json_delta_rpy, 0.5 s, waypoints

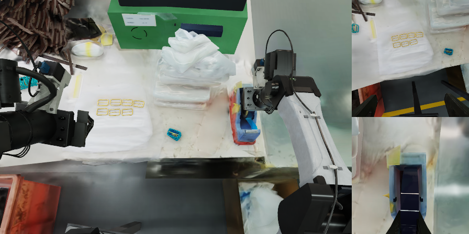R 484 -181 122, 36 5 -93, 15 -99 0, 18. L 272 266 309, 47 -2 -88, -2 -100 1, 91. Camera 133 12 743, 39 6 -92, 15 -99 0

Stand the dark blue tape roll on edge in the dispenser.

{"right": {"position": {"x": -1.9, "y": 0.2, "z": -1.0}, "grip": 0.62}, "left": {"rotation": {"roll": -0.1, "pitch": 0.0, "yaw": 0.0}, "grip": 1.00}}
